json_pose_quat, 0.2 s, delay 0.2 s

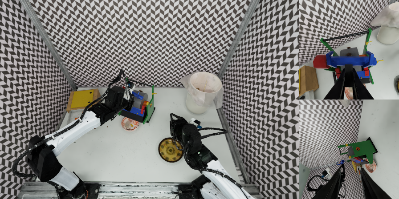R 294 -171 243, 91 32 -27, -28 -2 -96, 45. L 421 50 263, 80 -32 -50, -45 -88 -16, 16. Camera -103 -68 887, 63 2 -78, 1 -100 -1
{"right": {"position": [0.294, -0.171, 0.243], "rotation": [0.508, -0.632, 0.484, -0.329], "gripper": 0.045}, "left": {"position": [0.421, 0.050, 0.263], "rotation": [0.048, 0.832, -0.243, 0.496], "gripper": 0.016}}

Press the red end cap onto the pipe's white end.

{"right": {"position": [0.295, -0.176, 0.249], "rotation": [0.518, -0.608, 0.499, -0.336]}, "left": {"position": [0.454, 0.037, 0.253], "rotation": [0.091, 0.871, -0.167, 0.453], "gripper": 0.000}}
